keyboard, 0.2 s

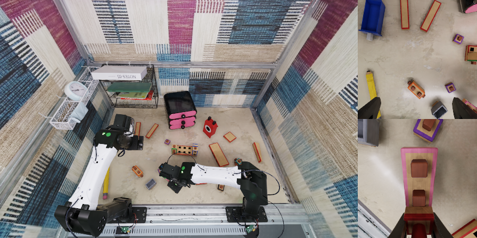R -11 850 242, -17 97 15, 60 -2 80, 31. L -232 678 381, -1 91 42, 100 0 1, 89. Camera 911, 1 78 63, 100 -1 0

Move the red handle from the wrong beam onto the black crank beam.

R> a10 r25 w29 i4 e14 j12 x31 L> d10 f3 w5 l3 x36
